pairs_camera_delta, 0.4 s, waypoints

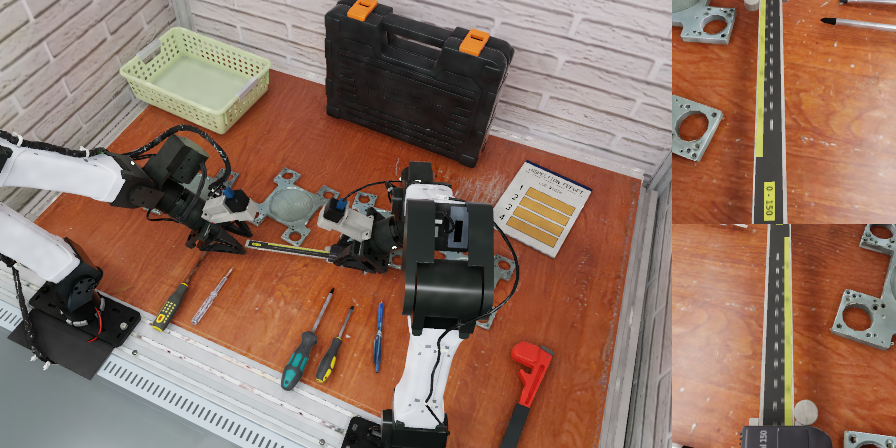R 10 52 985, -72 30 62, 17 -79 58, 37. L -170 33 1002, 75 51 43, -19 79 -59, 35. Camera 882, 0 -60 -80

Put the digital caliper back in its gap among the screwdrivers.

R: position x=-4 y=-1 z=-1 rotation rx=-0.1 ry=-0.6 rz=+0.6 grip=-16 | L: position x=+57 y=+6 z=-7 rotation rx=-0.2 ry=+0.1 rz=-0.8 grip=+1
